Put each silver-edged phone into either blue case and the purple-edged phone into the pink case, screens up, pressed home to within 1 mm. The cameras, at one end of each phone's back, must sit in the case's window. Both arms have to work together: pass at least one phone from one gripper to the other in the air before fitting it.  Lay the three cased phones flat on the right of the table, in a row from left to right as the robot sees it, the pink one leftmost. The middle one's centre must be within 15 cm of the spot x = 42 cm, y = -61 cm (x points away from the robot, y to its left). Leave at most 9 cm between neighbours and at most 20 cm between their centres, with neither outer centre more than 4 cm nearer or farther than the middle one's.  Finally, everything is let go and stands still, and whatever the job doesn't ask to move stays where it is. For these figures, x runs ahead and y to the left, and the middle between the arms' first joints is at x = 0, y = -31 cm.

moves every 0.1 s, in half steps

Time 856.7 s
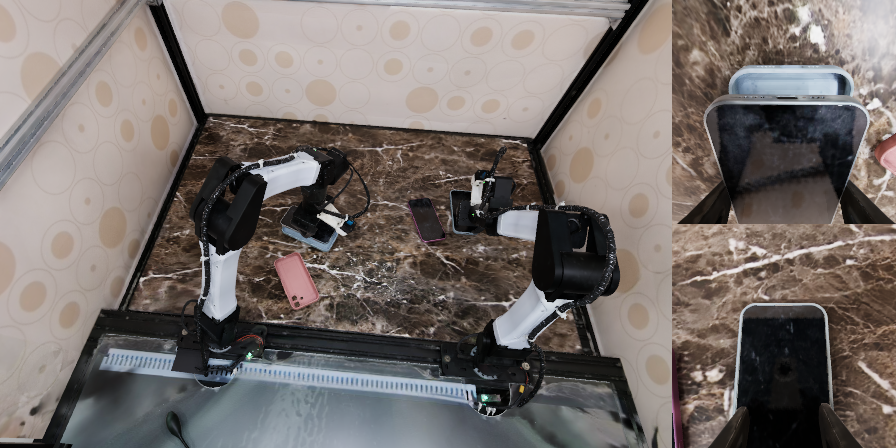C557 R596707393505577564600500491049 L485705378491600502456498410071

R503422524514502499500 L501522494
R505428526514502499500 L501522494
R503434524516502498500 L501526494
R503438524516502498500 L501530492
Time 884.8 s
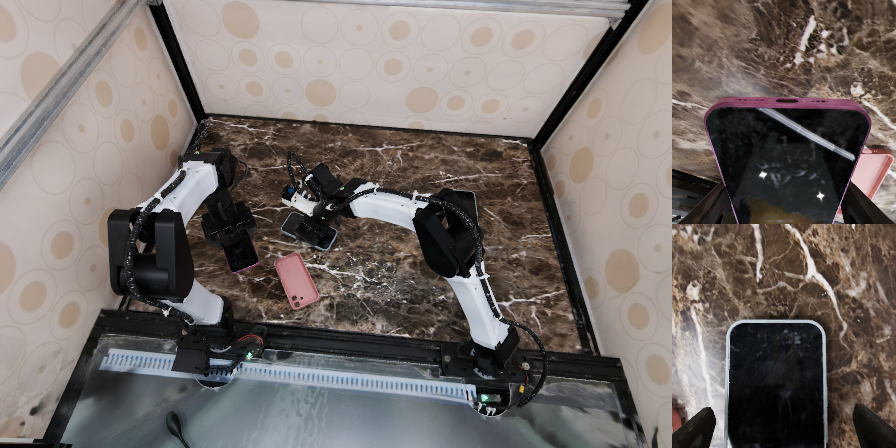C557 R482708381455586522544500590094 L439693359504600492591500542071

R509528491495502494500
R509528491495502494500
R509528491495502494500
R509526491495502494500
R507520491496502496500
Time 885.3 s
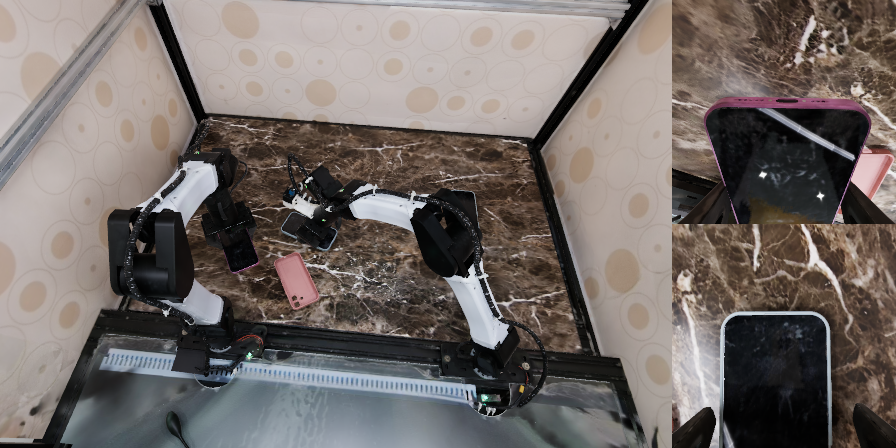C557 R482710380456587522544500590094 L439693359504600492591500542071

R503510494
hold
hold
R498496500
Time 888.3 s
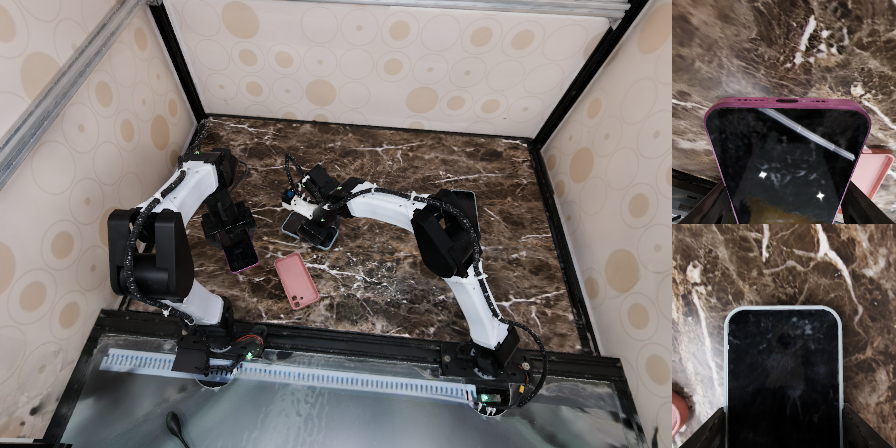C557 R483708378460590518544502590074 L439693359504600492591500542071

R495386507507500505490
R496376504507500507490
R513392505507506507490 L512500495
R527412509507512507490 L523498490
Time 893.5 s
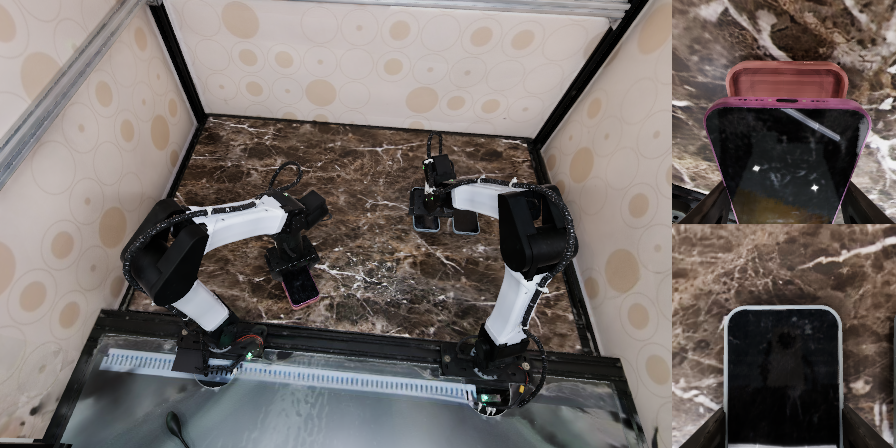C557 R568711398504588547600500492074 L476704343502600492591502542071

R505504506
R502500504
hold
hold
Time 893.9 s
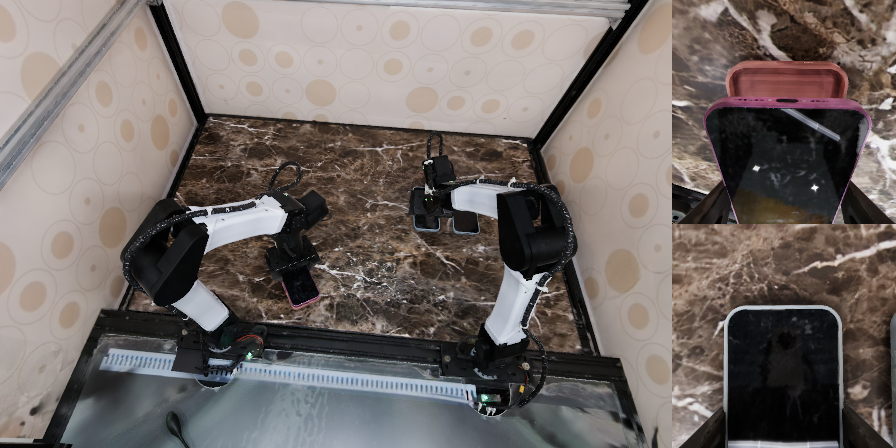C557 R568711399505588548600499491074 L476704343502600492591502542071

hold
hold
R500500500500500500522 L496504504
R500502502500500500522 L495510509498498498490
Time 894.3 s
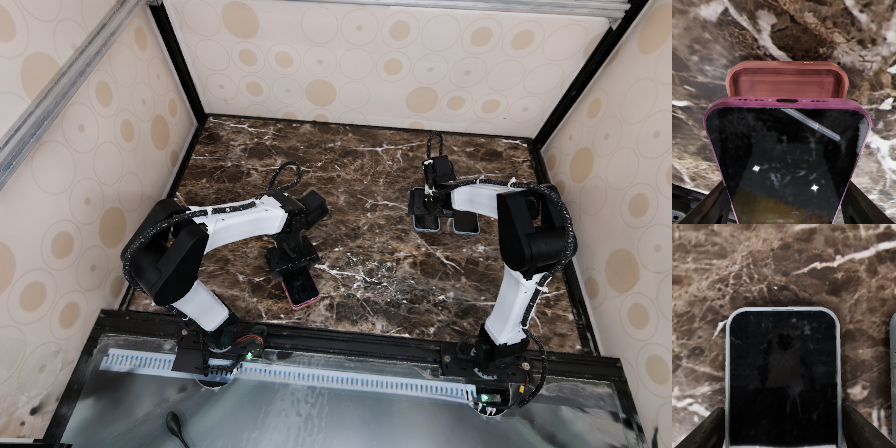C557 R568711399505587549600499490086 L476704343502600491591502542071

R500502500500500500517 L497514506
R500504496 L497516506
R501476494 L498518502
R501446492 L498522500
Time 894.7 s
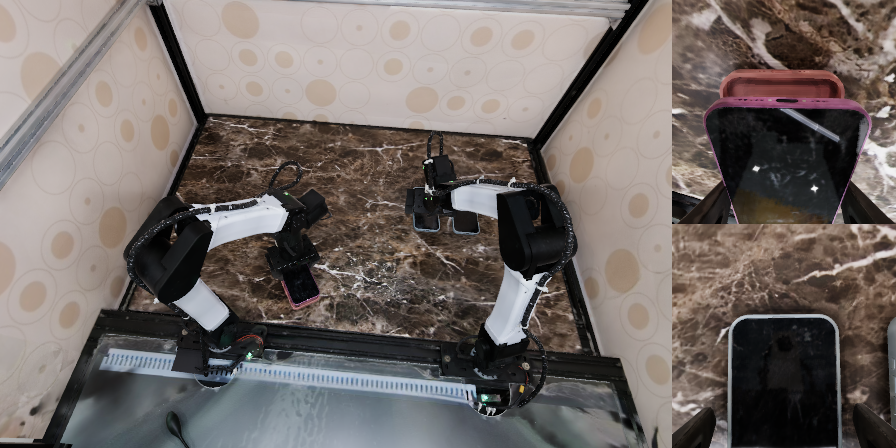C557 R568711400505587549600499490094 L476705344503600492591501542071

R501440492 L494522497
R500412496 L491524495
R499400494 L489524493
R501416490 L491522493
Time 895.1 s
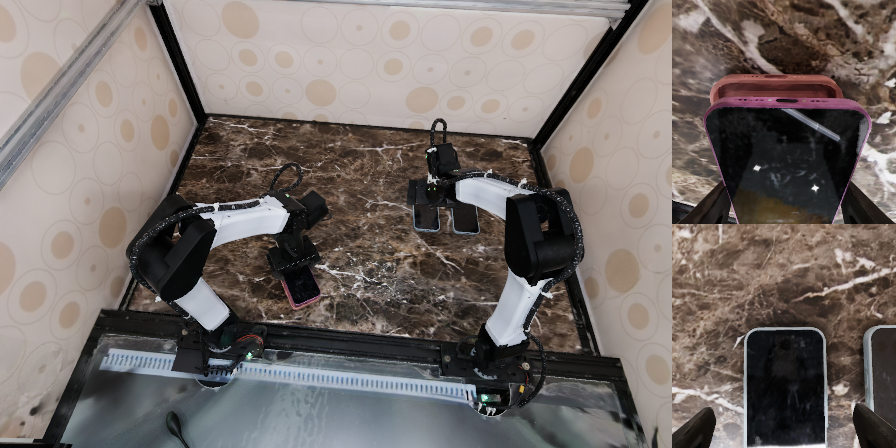C557 R568700401505586551600500490094 L476707344503600492591501542071

R509436475494500499500 L489520493
R518458458492500499500 L491520493
R532462436490500499500 L491518493
R542458421492498499500 L489516493
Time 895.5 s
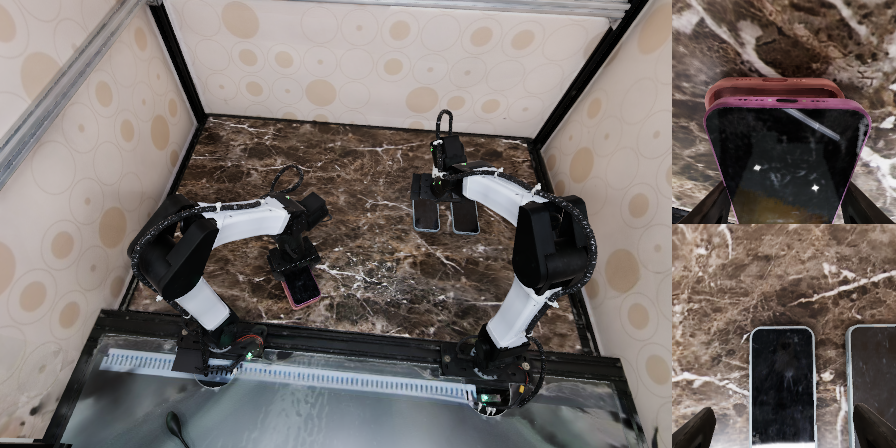C557 R569693398505586551599500490094 L476708345503600492591501542071

R537470430492498499500 L489514493
R538476426492496499500 L489512493
R534488426490494501500 L489512491
R536494418488494501500 L489512491
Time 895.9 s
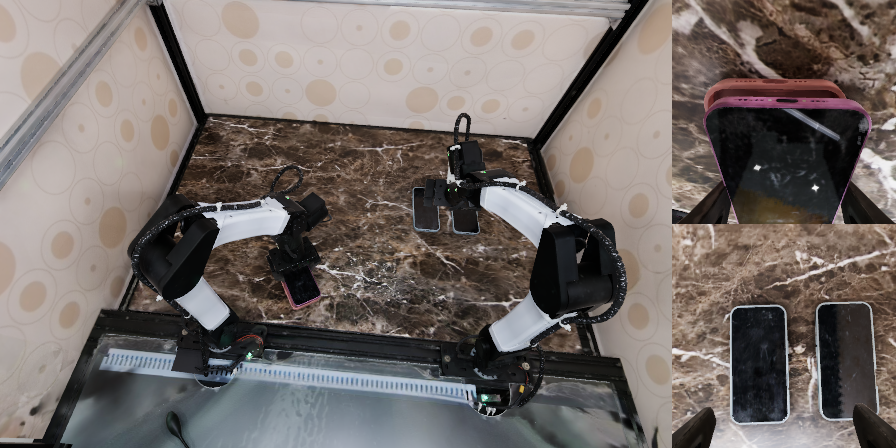C557 R576688389507585552599500488094 L476709344503600492591501542071

R524492441490494501500 L489510493
R515502450492492501500 L496506496
R513516452490492501500
R513522448490492501500
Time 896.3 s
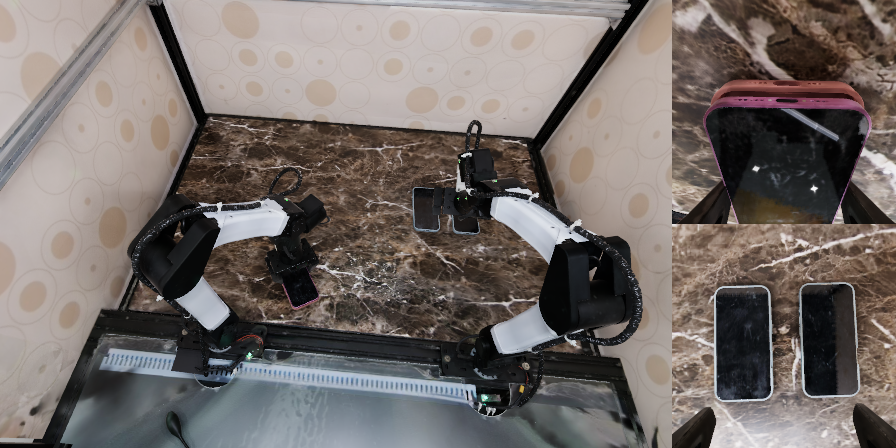C557 R580688382507586550599499488094 L475710344503600491590501543071

R514512458494494503500
R509504469496492504500
R505502475498492504500
R504504477498492504500
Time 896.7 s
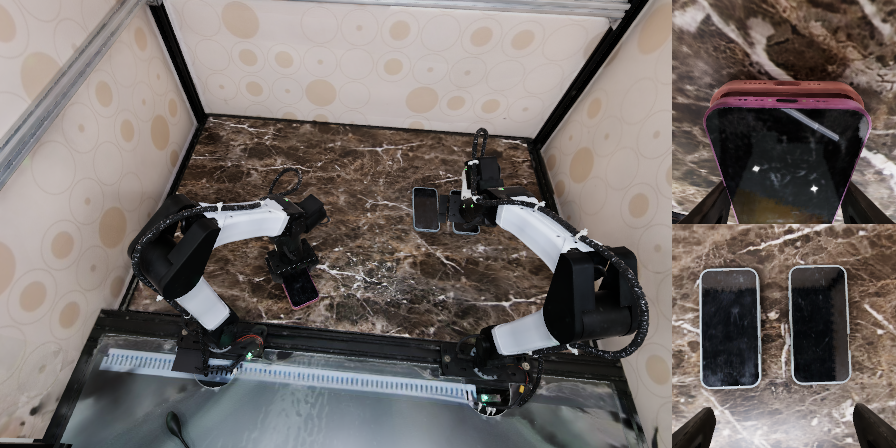C557 R582690378507587549599498488094 L475710344503600491590501543071

R502504478498492502500
R504504477498494504500
R502502482498494504500
R499500486498494504500
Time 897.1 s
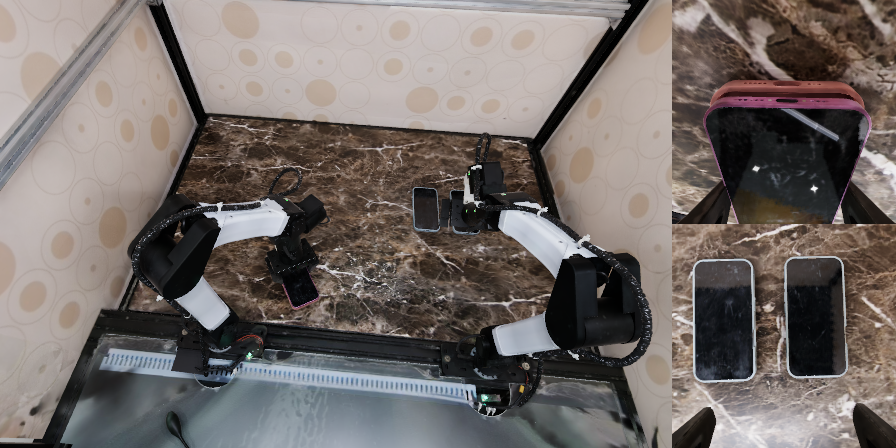C557 R583691376507587549599499488094 L475710344503600491590501543071

R495498488498494502500
R495498490498494502500
R495498490498494502500
R497498490498494502500
R495498490496494502500
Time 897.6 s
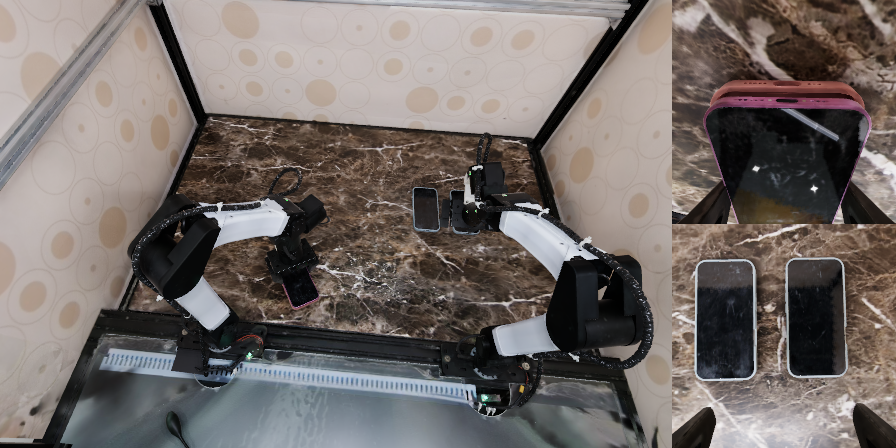C557 R583691376507587550599499489094 L475710344503600491590502543071

R497502490
R499504492
R499504492
R501502494
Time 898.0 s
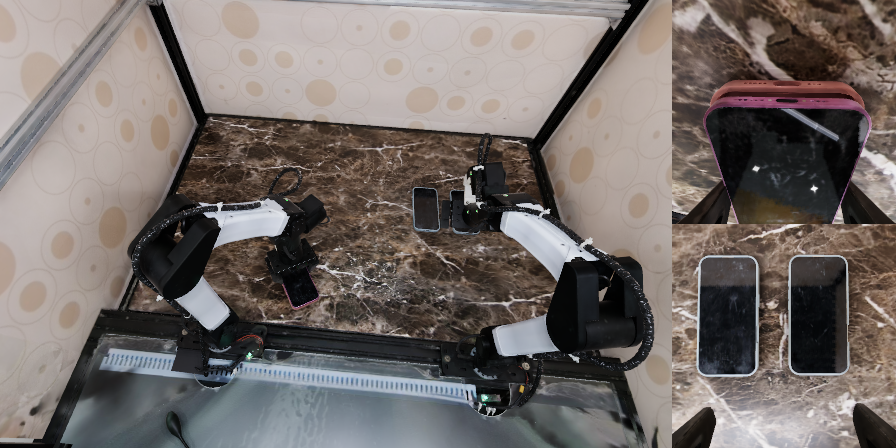C557 R583691375505587549600499491094 L475710344503600491590502543071

hold
hold
hold
R500498504
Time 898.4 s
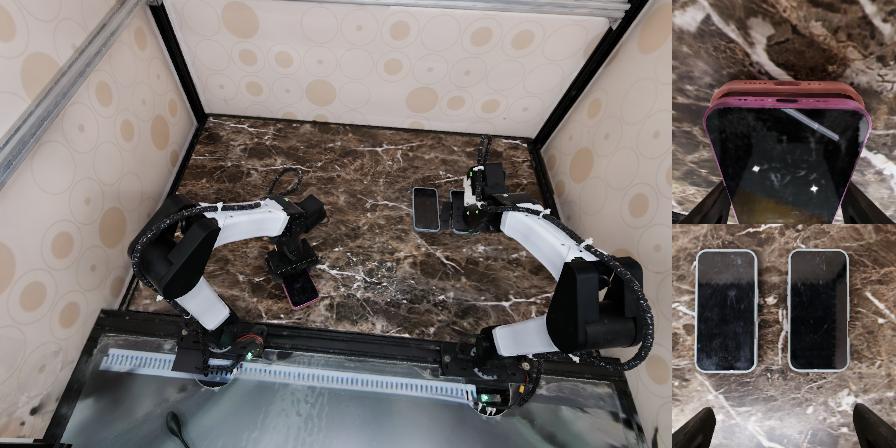C557 R583691375505588548600499491094 L475710344503600491590502543071

R500498504
R500496504
R500496504
R500496504
R498498504
R498498504
R498498504
R498498504
R498498504
R498498504
R498498504
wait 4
L498504500
L498508502
L498508502500500502514
L500506504502500500512
L500504504502500500509
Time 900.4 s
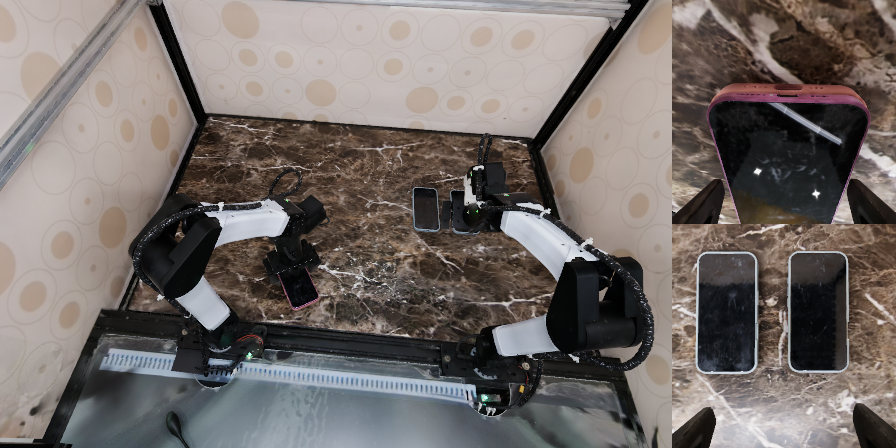C557 R583691375505588548600499491094 L475711343502599490590502543082

L500504504
L502502504
L502502504
L502488504
L500474504
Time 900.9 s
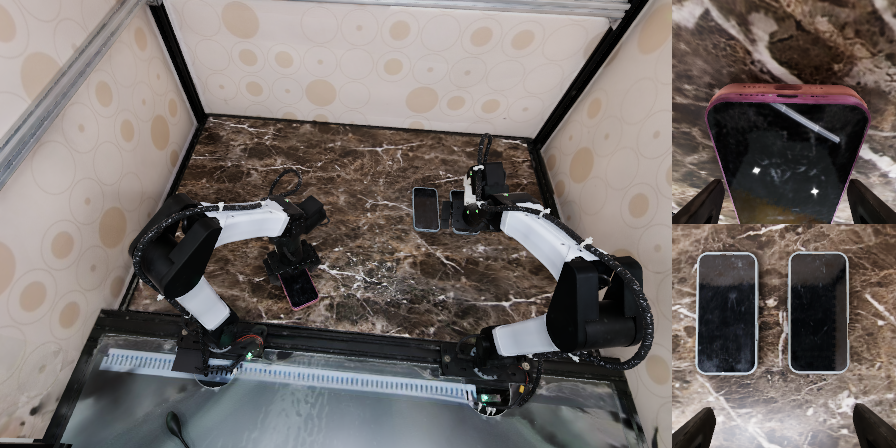C557 R583691375505588548600499491094 L475711343502599490590502543082

L505468493
L511462487506500497500
L513466491506498495500
L510474497506498497500
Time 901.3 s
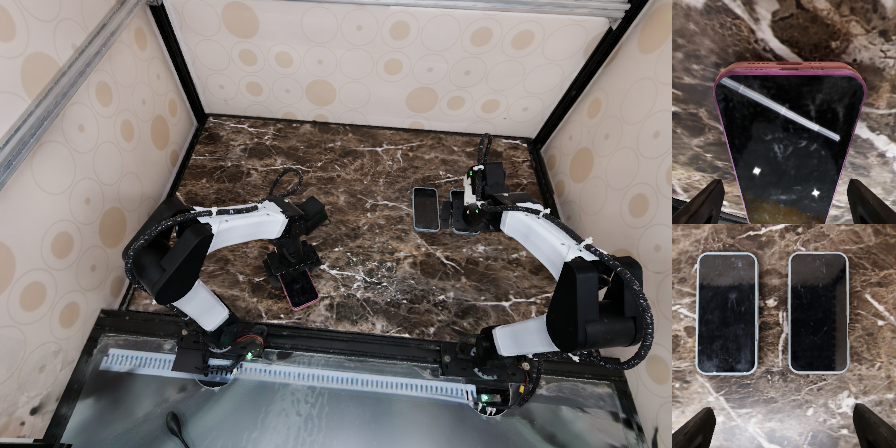C557 R583691375505588548600499491094 L475708341503600491591501542082

L504498502502496500466
L504516504502496500466
L504530504502496500482
L502542502
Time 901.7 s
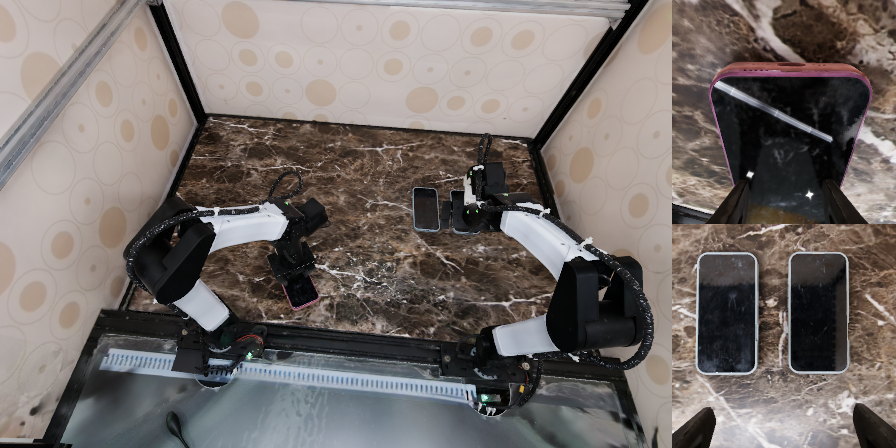C557 R583691375505588548600499491094 L476710341503600491590501543049

L502530504
L502522502
L500500500
L500484500
L500466500
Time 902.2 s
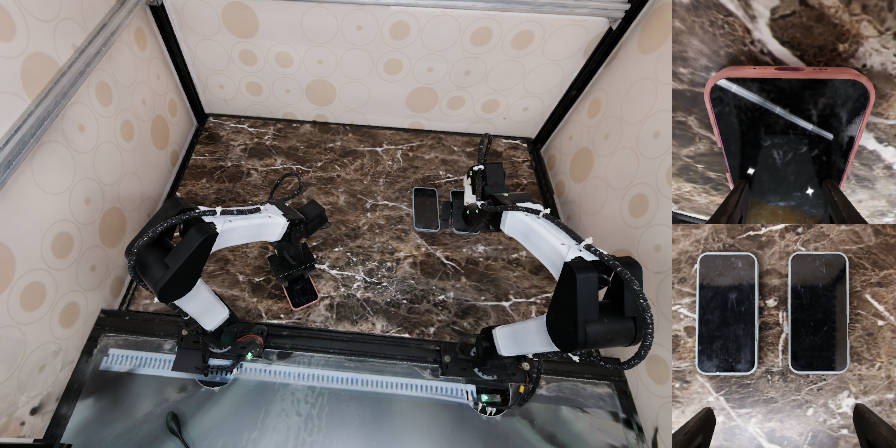C557 R583691375505588548600499491094 L476711341503600491590501543049

L502450502
L502452504
L504464504
L500478502515500505540
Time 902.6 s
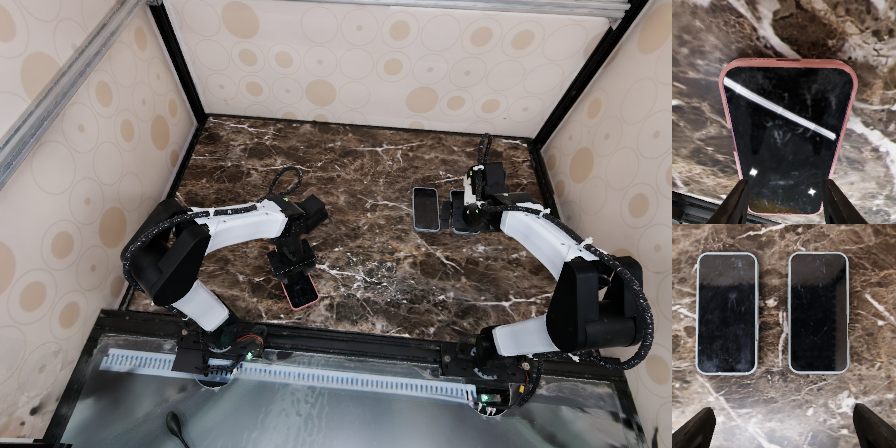C557 R583691375505588548600499491094 L476706341503600491590501543058

L500484504527500511540
L499484506540498516528
L495490511546496519507
L490492517548492519500
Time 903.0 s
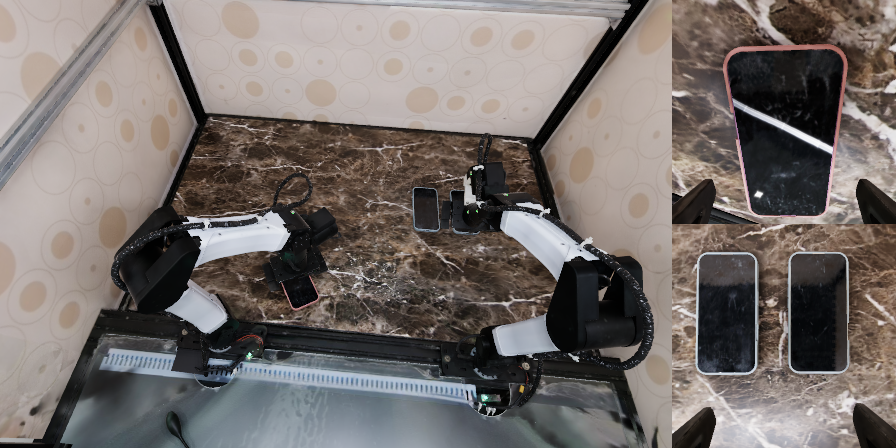C557 R583691375505588548600499491094 L477706339495600505592502539094

L490492523550490519500
L493490527554490518500
L495488529556490518500
L495486529556490516500
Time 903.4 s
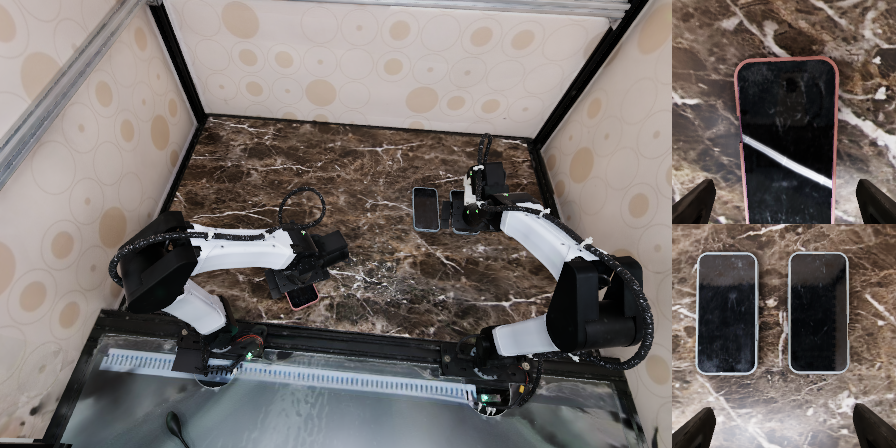C557 R583691375505588548600499491094 L476706339487596524592503539094

L491488527554490518500
L491502525542490514500
L491510525531492509500
L492514523520492502500
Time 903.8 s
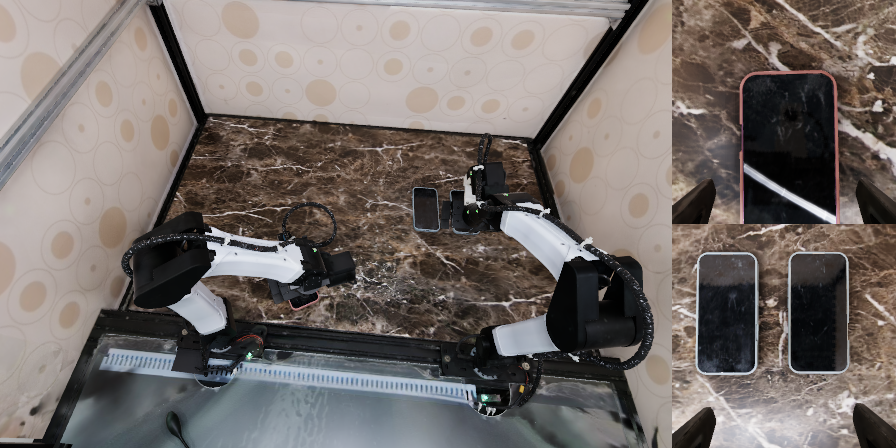C557 R583691375505588548600499491094 L476708340479589540591504541094

L496506521516494500500
L502506518512496499500
L502506516512498499500
L499510512510498501500
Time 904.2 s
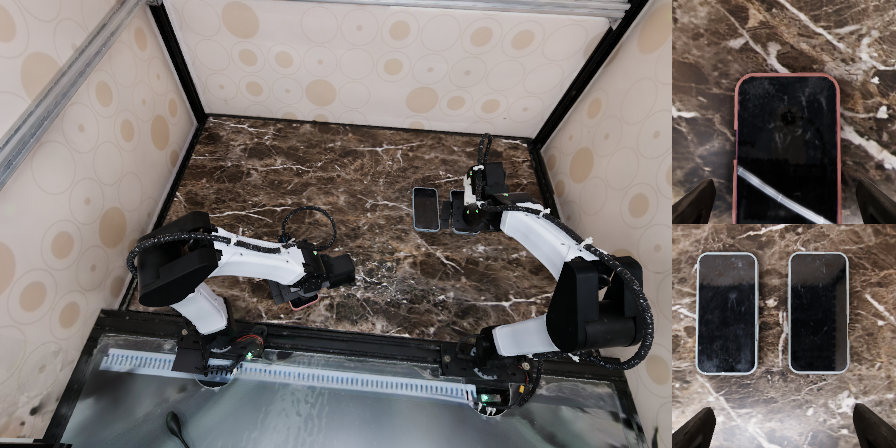C557 R583691375505588548600499491094 L476710341479588542591502542094

L497512512510498501500
L499512512510498501500
L499506514510498501500
L499500514510500501500
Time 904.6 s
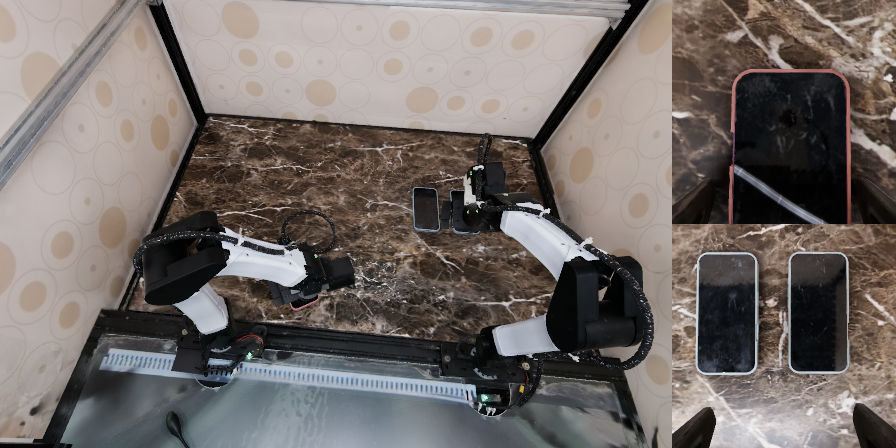C557 R583691375505588548600499491094 L476712341478588542591502542094

L499494514508500501500
L497494512508500501500
L497492510508500501500
L497492510508500501500
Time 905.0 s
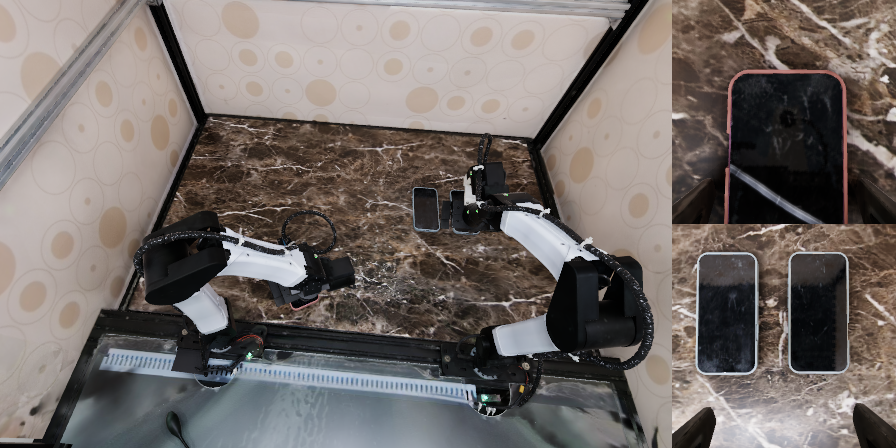C557 R583691375505588548600499491094 L476712341479588543591501542094

L497494510506500501500
L499494506
L498496504
hold
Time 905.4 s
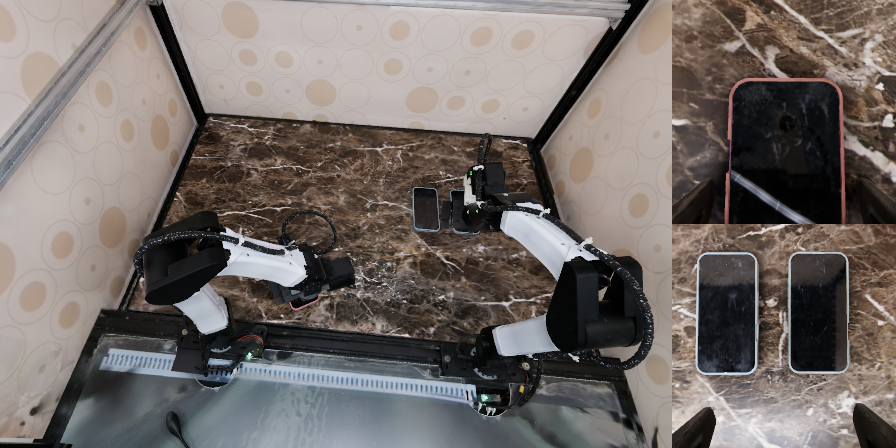C557 R583691375505588548600499491094 L476712342478587545591501542094

hold
hold
hold
L500500500500498500462
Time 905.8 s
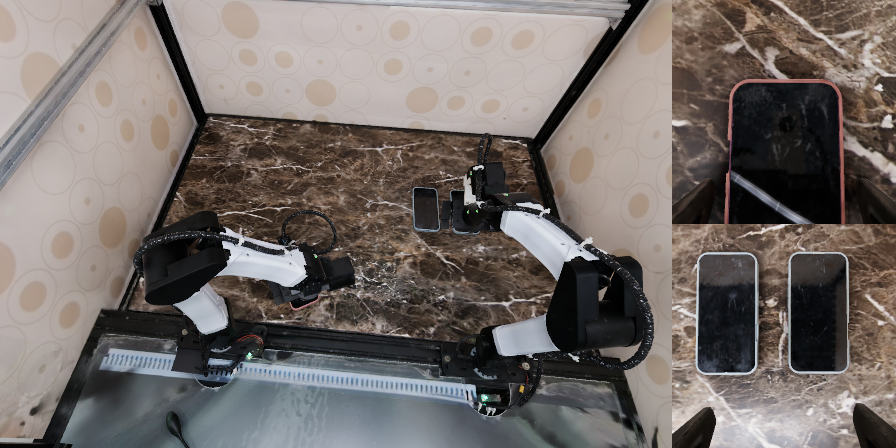C557 R583691375505588548600499491094 L476712342478586545591501542085

L500500498500498500462
L500500498500498500479
L500500498500498500484
L500466498500498500483
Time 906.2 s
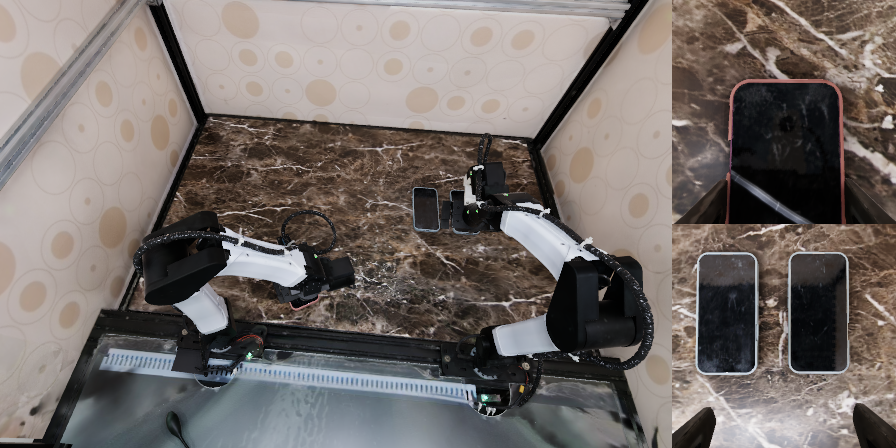C557 R583691375505588548600499491094 L475712342478586545591501542073

L500434498500498500484
L502404500
L506388501
L509420509500502502490
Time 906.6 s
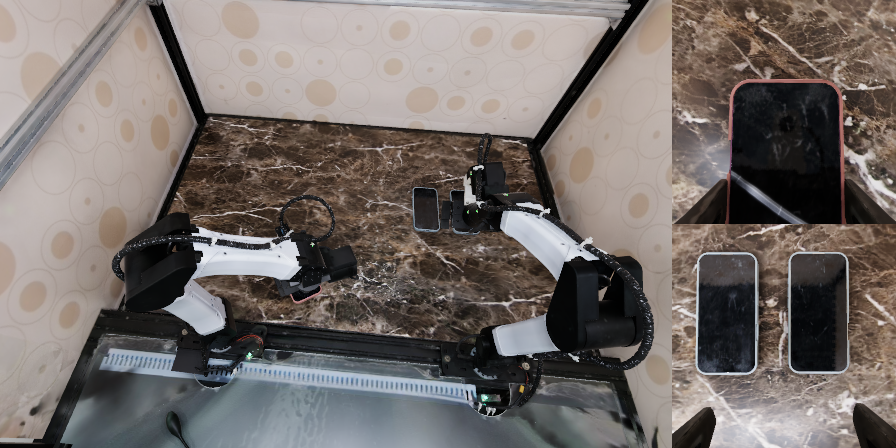C557 R583691375505588548600499491094 L477699343481587546590497543073

L510456517499506508490
L526484535497510508490
L548492551499516508490
L556490550500518504490
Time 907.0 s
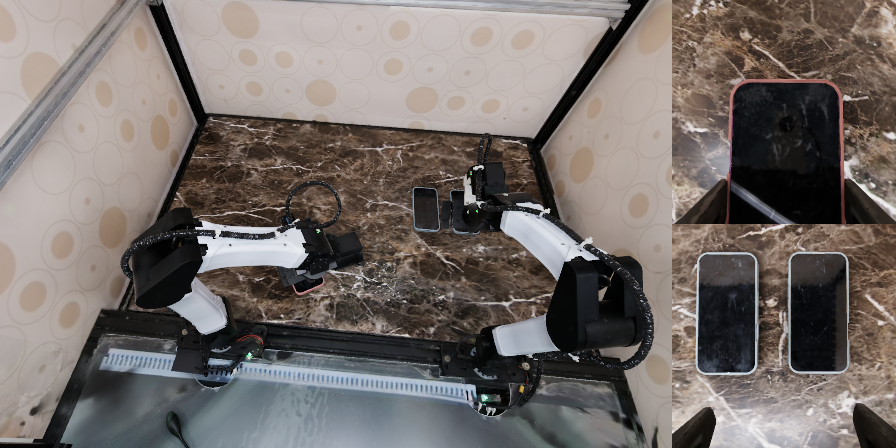C557 R583691375505588548600499491094 L480697347478587545591502542073

L568488555502520500490
L575488563502522498490
L580488570504522498490
L584490572504524496490
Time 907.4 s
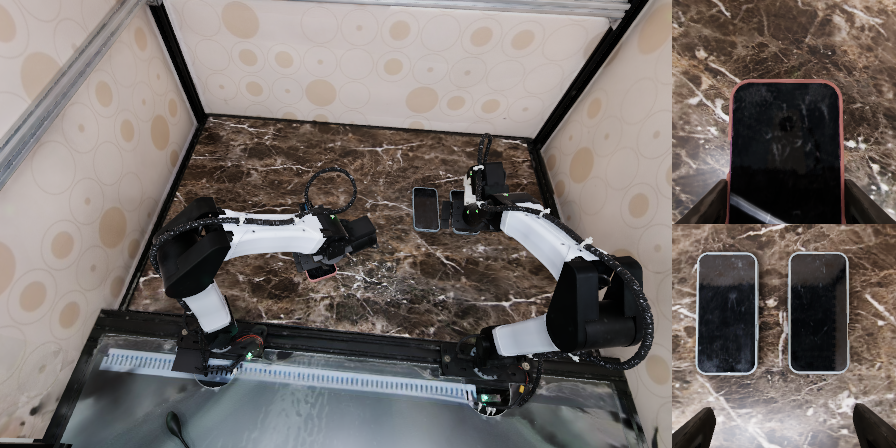C557 R583691375505588548600499491094 L489697356480587546594503535073

L586490571504524496490
L586488571504524496490
L588488573504524496490
L588488573502526496490
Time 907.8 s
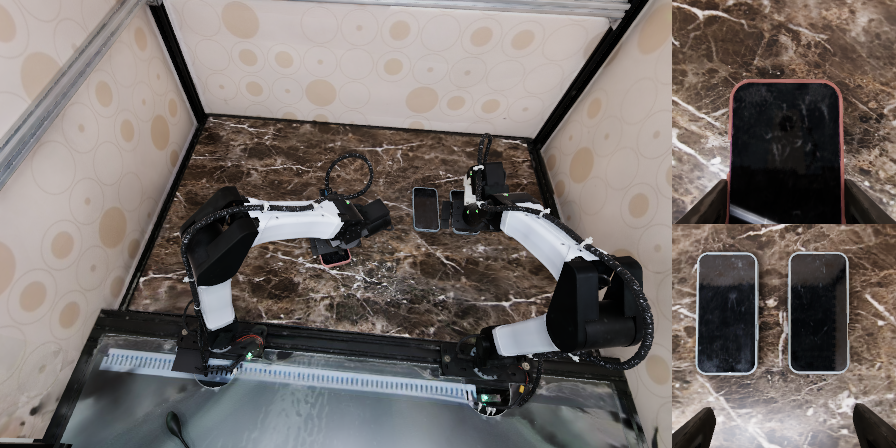C557 R583691375505588548600499491094 L499697366483586547596504526073

L586488571501524494490
L588490571501524494490
L588490569501524494490
L590490569501524494490
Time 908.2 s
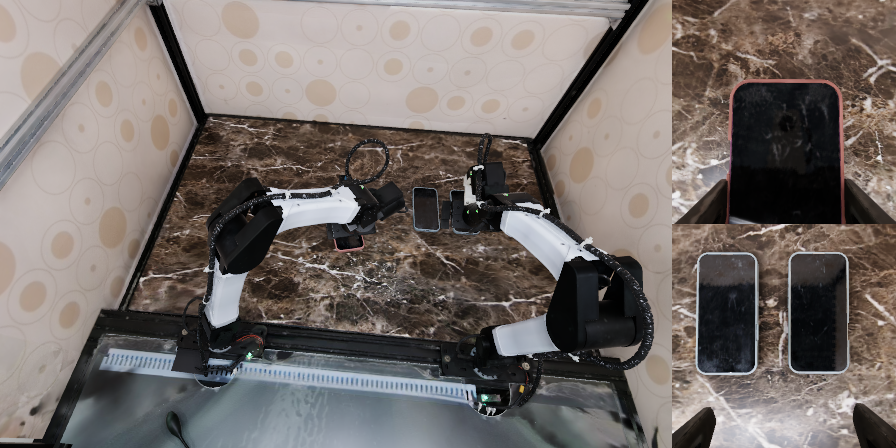C557 R583691375505588548600499491094 L509697376487587548598505517073

L590490569501524492490
L590488571501524492490
L586488567501524494490
L586488567501524494490
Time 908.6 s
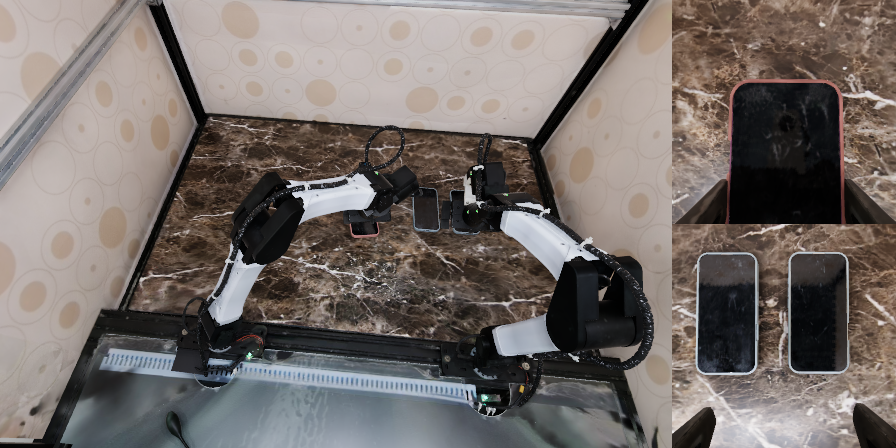C557 R583691375505588548600499491094 L520697386492587549600504508073

L583488566500526496490
L581490566500524496490
L579496566500524496490
L579502564500524496490
